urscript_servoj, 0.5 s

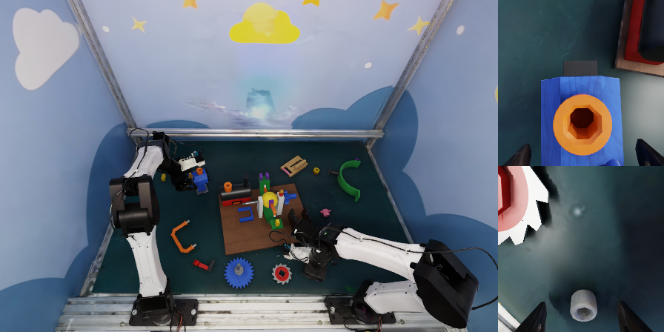R joints 46 76 36 -50 0 -23, 127 -171 22, 0 0 -100, 93 -36 0, 61. L joints 7 123 102 -61 30 72, 451 274 94, 19 -47 -87, -93 -37 0, 89. Camera -132 60 879, 64 -2 -77, -1 -100 2
servoj([0.8100, 1.3347, 0.6347, -0.8792, 0.0028, -0.3958]) # right
rq_move(91) # right
servoj([0.1274, 2.1415, 1.7765, -1.0587, 0.5158, 1.2639]) # left
rq_move(16) # left

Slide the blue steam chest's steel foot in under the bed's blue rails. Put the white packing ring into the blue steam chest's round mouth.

servoj([0.8101, 1.3321, 0.6303, -0.8785, 0.0028, -0.3936]) # right
rq_move(233) # right
servoj([0.1274, 2.1416, 1.7766, -1.0567, 0.5148, 1.2622]) # left
rq_move(136) # left
